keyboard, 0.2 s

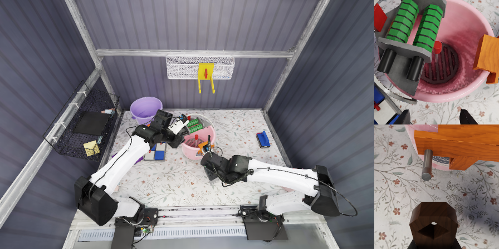R 118 712 328, -21 84 51, 88 -7 47, 27. L -33 624 442, 48 75 46, 69 0 -72, 49. Camera 878, 1 76 64, 100 -1 0

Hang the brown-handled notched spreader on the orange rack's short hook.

R> a1 f2 w2 e1 x27 L> w1
